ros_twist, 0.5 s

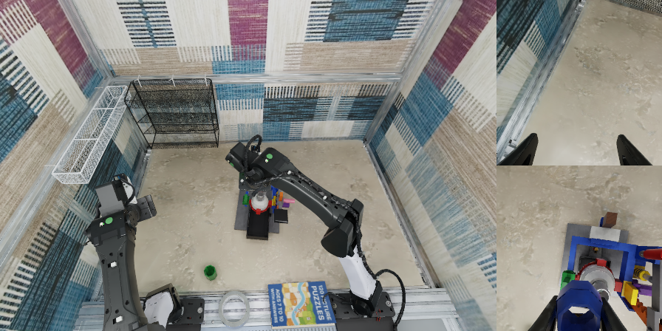R 348 31 223, 44 6 -90, -3 -100 -8, 37. L 262 402 241, 61 22 -76, 34 -94 0, 73. Camera -112 48 915, 62 0 -79, -3 -100 -2

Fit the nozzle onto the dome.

right_twist: {linear: {x: -0.007, y: -0.013, z: -0.020}, angular: {x: 0.00, y: 0.04, z: -0.08}}
right_gripper: {position: 0.000}
left_twist: {linear: {x: 0.000, y: 0.000, z: 0.000}, angular: {x: 0.00, y: 0.00, z: 0.00}}
left_gripper: {position: 0.073}
